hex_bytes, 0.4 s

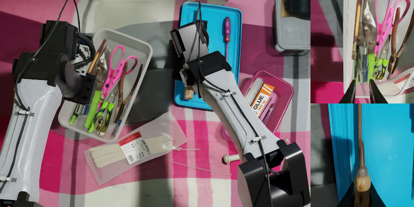R 98 835 225, 4 95 31, 99 0 -13, 22. L -180 758 146, 2 100 5, 97 -1 -25, 24. Camera 861, 0 99 15, 100 0 0

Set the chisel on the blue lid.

7FA80C8087F87F97F9F087F97F3800809803804BF1
